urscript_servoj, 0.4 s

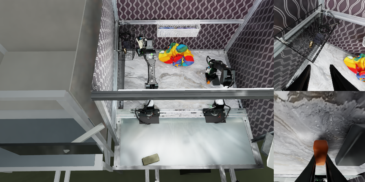R joints 0 117 81 -65 0 -2, 328 -309 22, -18 0 -98, 1 -100 0, 23. L joints 4 102 141 -78 -21 -17, 402 390 427, 67 42 -61, 53 -85 0, 47. Camera -588 419 1592, 46 0 -89, -1 -100 0
servoj([-0.0070, 2.0339, 1.4204, -1.1342, 0.0003, -0.0321]) # right
rq_move(192) # right
servoj([0.0667, 1.7879, 2.4653, -1.3577, -0.3645, -0.3017]) # left
rq_move(128) # left

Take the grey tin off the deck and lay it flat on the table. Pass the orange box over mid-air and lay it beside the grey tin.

servoj([-0.0070, 2.0333, 1.4320, -1.1457, 0.0004, -0.0322]) # right
rq_move(123) # right
servoj([0.0941, 1.8460, 2.5201, -1.3434, -0.3384, -0.1618]) # left
rq_move(124) # left
